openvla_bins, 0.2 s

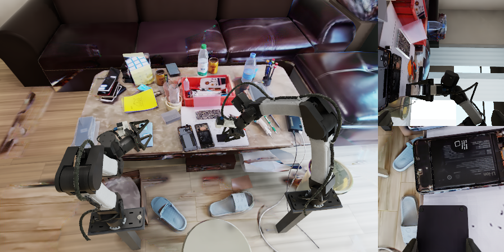R 177 51 1065, -55 59 58, -10 -74 66, 46. L -175 15 935, 69 -54 47, -1 -66 -75, 92. Camera 901, 0 -65 -76

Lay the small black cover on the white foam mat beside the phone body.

128 133 133 128 128 128 2 128 128 128 128 128 128 255
